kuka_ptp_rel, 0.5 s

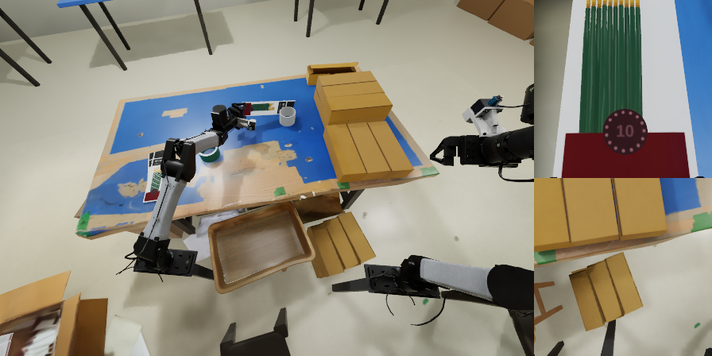R joints -13 76 97 -84 -6 -12, 270 -447 321, 47 -1 -88, 0 -100 1, 95. L joints -12 160 125 26 13 98, 714 205 95, 89 -43 -15, -9 16 -98, 73. Camera -71 -3 735, 52 8 -85, 8 -100 -5

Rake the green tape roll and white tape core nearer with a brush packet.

L: PTP_REL {A1 0.38, A2 -2.97, A3 -6.61, A4 2.84, A5 21.15, A6 2.41}
L: GRIP(52.1)
